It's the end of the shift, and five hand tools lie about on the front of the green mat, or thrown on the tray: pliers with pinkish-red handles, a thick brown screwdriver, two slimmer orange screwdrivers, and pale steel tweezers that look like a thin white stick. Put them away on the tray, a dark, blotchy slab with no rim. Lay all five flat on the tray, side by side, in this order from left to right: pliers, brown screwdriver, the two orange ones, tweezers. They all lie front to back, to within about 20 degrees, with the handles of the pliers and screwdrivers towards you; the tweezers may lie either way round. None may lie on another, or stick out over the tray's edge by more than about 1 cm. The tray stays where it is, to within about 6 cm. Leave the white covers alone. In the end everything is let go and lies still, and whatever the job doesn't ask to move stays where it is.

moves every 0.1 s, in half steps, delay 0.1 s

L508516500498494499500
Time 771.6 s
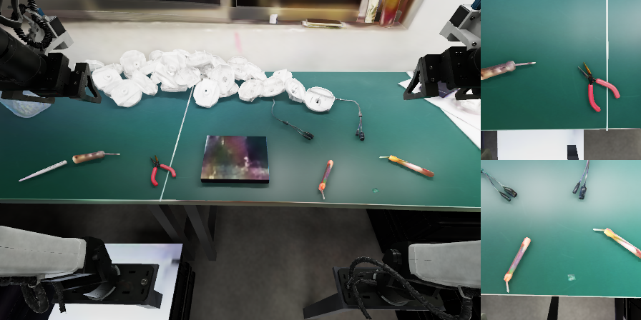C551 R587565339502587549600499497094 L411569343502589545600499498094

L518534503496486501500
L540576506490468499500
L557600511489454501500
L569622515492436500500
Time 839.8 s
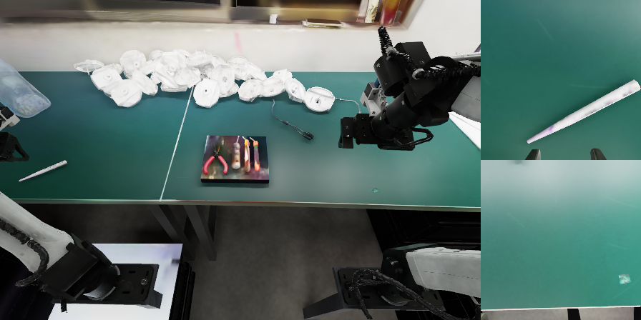C551 R569600339504593538600499494093 L338621347498594534600502499032

R496486511512492502500 L526508496513640491500
R495486509511496504500 L531512493512632487500
R498486508510498503500 L542522492509610486500
R498486508510498503500 L549530492507588483500
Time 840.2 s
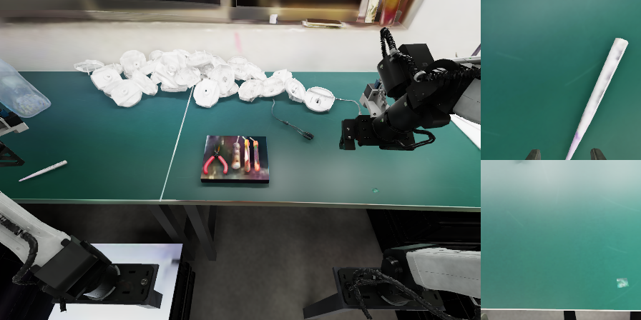C551 R569601339502592539600499497093 L334625347520594528575503434032

R498488506508500502500 L559542497505558483500
R501492504506500502500 L558552508507534485500
R499498502 L554554515506518487500
L545552524507512490500
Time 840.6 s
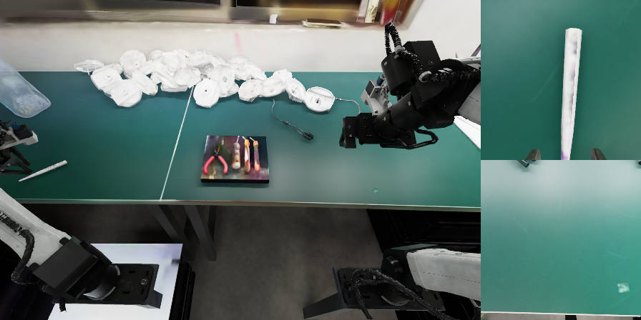C551 R569599340501591542600500498093 L341634344532592520560497420032

L525530533511508497500
L516520530513504498500
L516514522512502495500
L516506517510502495500
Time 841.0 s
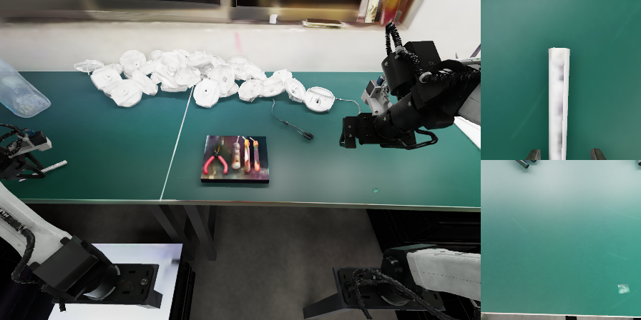C551 R568599340501591542600500498093 L343638346532593520558498418032

L515500519510502495500
L516500517510502495500
L516500517510502495500
L516500515508502494500
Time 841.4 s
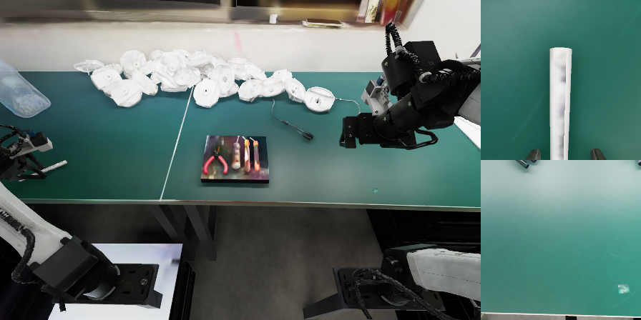C551 R568599340501591542600500498093 L343638347532592521558499418032

L515500513508502494500
L512500508505502497500
L511500505
L508500502
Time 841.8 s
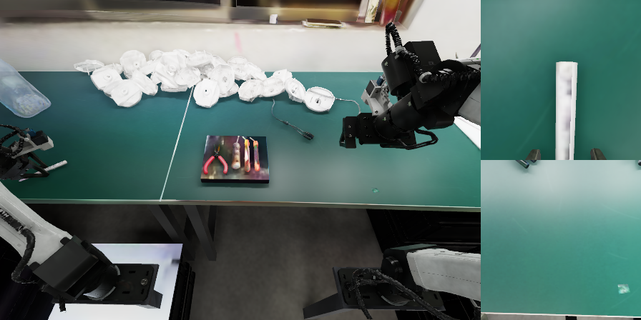C551 R568599340501591542600500498093 L344638348534591525558501419032

L504500501
hold
hold
L499500496
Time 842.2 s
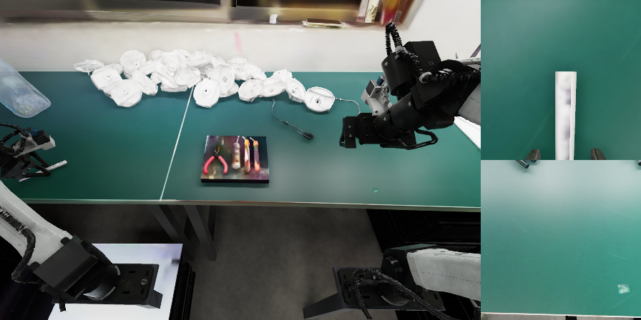C551 R568599340501591542600500498093 L345638349534591525557501418032

L499498496
L499498496
L499498496498500499468
L499498496498500499468
L497498495498500499488
L497498495498500499493
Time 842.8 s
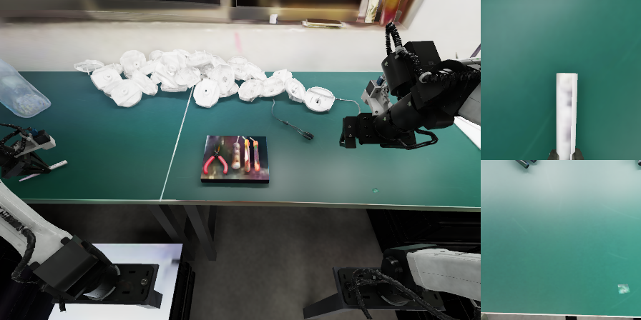C551 R568599340501591542600500498093 L345638349534591525557501418008

L497498495498500499493
L497498495498500499493
L497498495
L497498495
L497498495
L497498495
L499498497
hold
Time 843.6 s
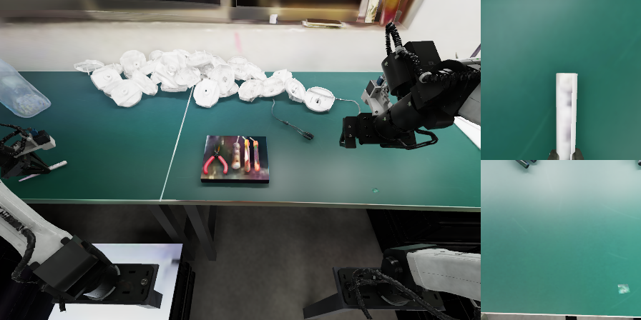C551 R568599340501591542600500498093 L345638349534591524557501418008

hold
hold
hold
hold
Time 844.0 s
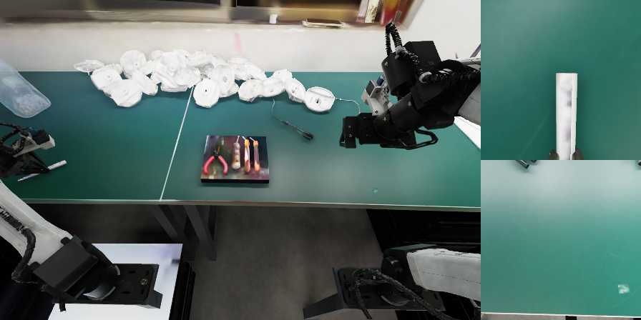C551 R568599340501591542600500498093 L345638349534591524557501418008

L495486496
L488472492
L482430484
L477400472498498499493
L511384466497492497493
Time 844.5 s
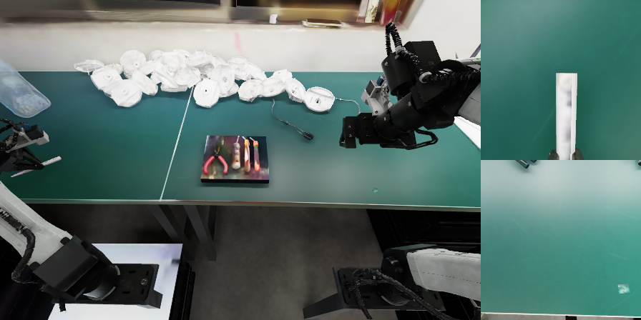C551 R568599340501591542600500498093 L341629349532591526556504418008

L549388463494488492493
L607414470493482489493
L637418484497476495493
L666440505502470501493
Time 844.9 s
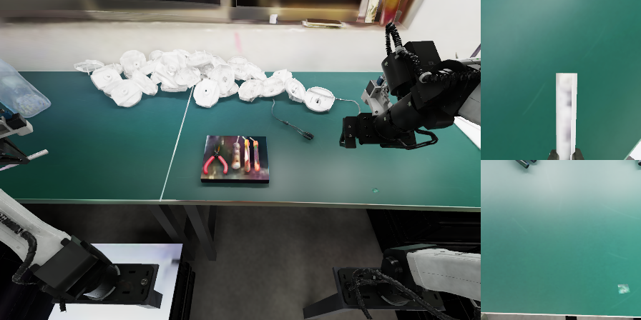C551 R568599340501591542600500498093 L352618342537590522561494421008

L662464531508466509493
L657488542512462510493
L648498548514458510493
L643502550516454509493
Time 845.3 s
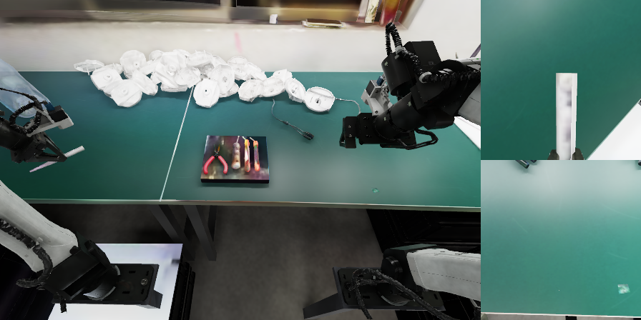C551 R568599340501591542600500498093 L383615342534592520568491427008

L645500553518452510493
L643500552518450510493
L643500552519448508493
L642496554520446508493
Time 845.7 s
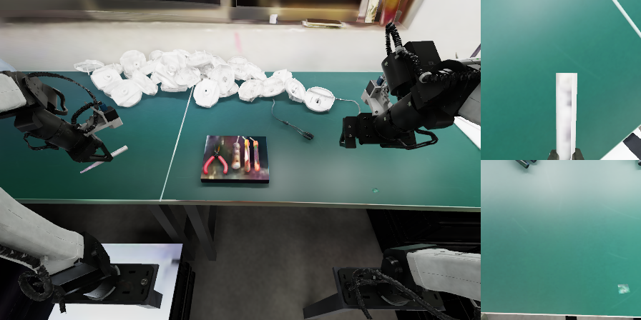C551 R568599340501591542600500498093 L412618344529593522576492436008

L644492555521444506493
L645486559522442503493
L647482560525438501493
L649480559525438499493
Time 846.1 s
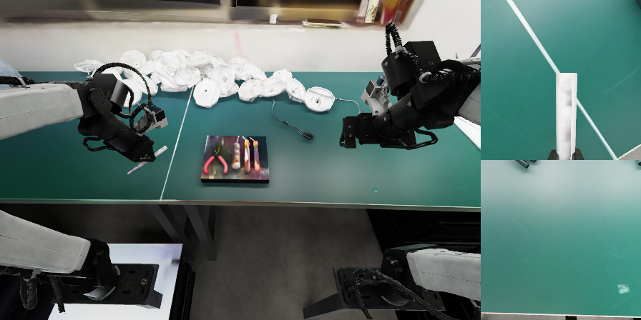C551 R568599340501591542600500498093 L437620346521595524583495445008

L653482560524438497493
L657480569525438493493
L663474575528438492493
L668470573529440488493
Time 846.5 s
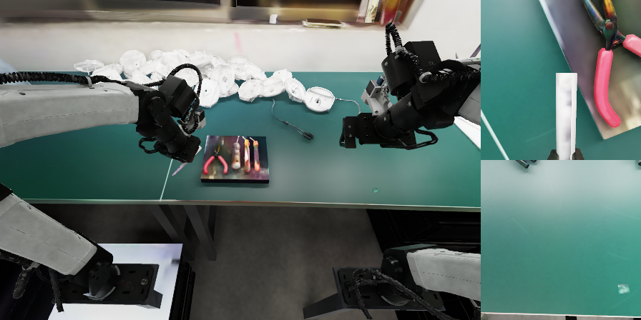C551 R568599340501591542600500498093 L466622348510596527592501462008

L672472566527442487493
L668476554524444489493
L664480544519446491493
L640484535516450495493
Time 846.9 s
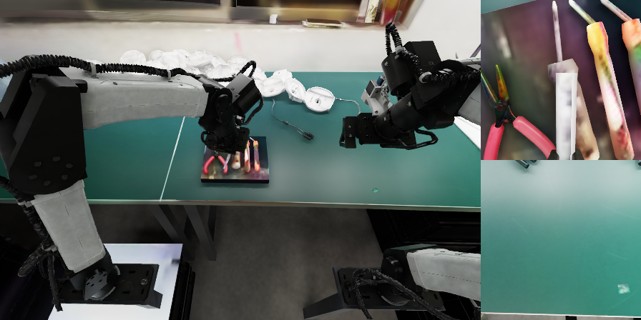C551 R568599340501591542600500498093 L497621355507593536598501479008

L616486530514454496493
L571488522511462497493
L541488517511470499493
L513490512509478499493
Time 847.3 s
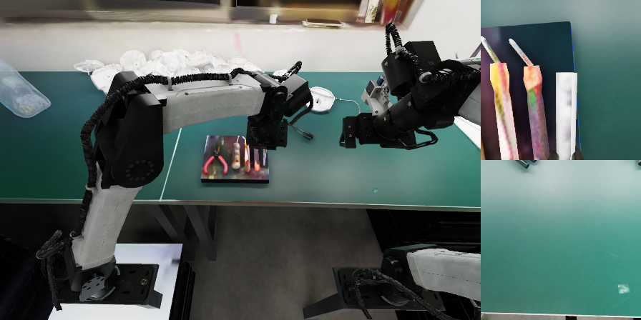C551 R568599340501591542600500498093 L514621357503592538600500493008

L504488514511484499493
L502488513511488497493
L506488514511490497493
L510488516512492495493
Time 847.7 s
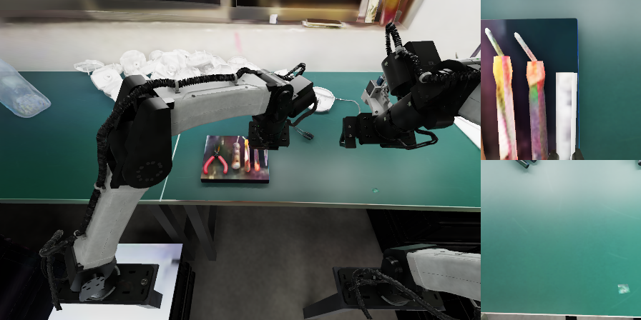C551 R568599340501591542600500498093 L513621357500593537600502497008

L512488516514492496493
L512490514512494495493
L511492512510496495493
L510494509506498495493
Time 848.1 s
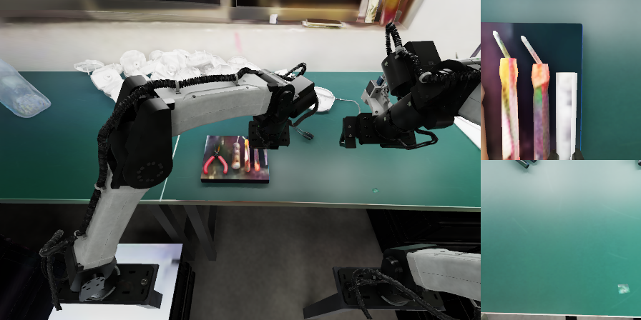C551 R568599340501591542600500498093 L513620357498592540600503500008

L510494509506500495493
L508496507
L506496506
L505498504
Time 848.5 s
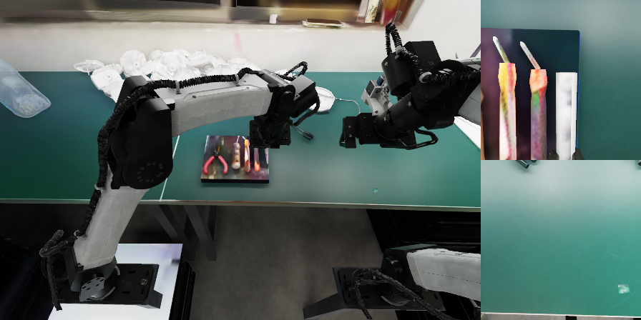C551 R568599340501591542600500498093 L514620359499591542600501501008

hold
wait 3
L500514500
L499526502
L500544508
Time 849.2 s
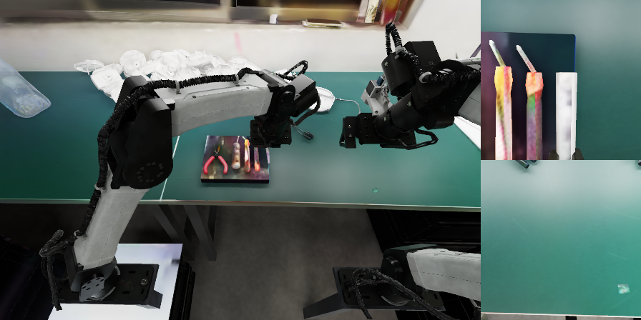C551 R568599340501591542600500498093 L515620359500590543600500501008

L495564511497502503493
L492568512496504505493
L491564514496504505493
L491550514
